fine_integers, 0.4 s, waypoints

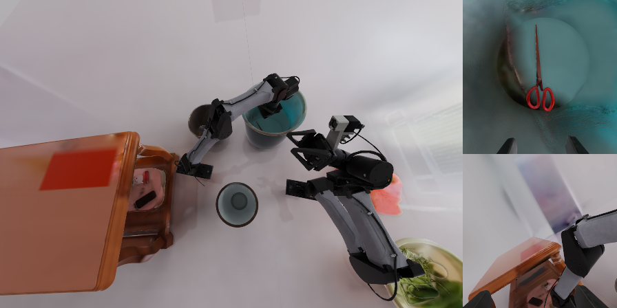R 84 -111 561, 7 94 32, 87 10 -48, 65. L 362 -48 284, 23 3 -97, 54 -84 10, 40. Camera -81 0 916, 27 15 -95, 20 -98 -10
8444,-11133,56053,-11507,-6094,-9624,6519,36177,-4837,28427,29562,8914,3589,3994

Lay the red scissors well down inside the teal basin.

8458,-11135,56048,-11509,-6090,-9626,6530,35061,-3241,36783,28649,8928,3922,4012
